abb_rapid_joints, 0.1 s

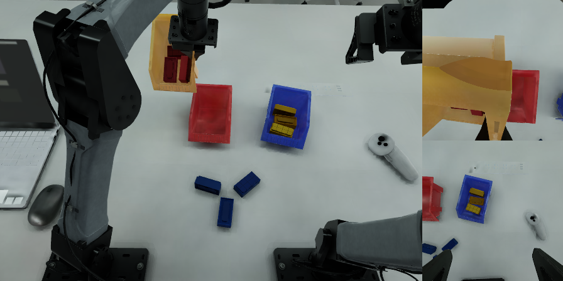R joints -14 77 99 -84 -5 -11, 273 -282 318, 47 -3 -88, -3 -100 2, 92. L joints -27 126 135 -83 -11 -22, 438 42 206, 33 5 -94, -4 -100 -6, 7. Camera -77 1 567, 58 0 -81, 0 -100 0
T_ROB_R: MoveAbsJ [-13.8,77.0,99.0,-84.3,-5.0,-11.3], vmax, fine, tool0;
T_ROB_R: g_MoveTo 92.2;
T_ROB_L: MoveAbsJ [-26.8,126.0,134.7,-82.6,-10.9,-22.4], vmax, fine, tool0;
T_ROB_L: g_MoveTo 6.6;

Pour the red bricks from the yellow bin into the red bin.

T_ROB_L: MoveAbsJ [-31.6,127.6,135.8,-76.5,-17.7,-27.8], vmax, fine, tool0;
T_ROB_L: g_MoveTo 0.0;
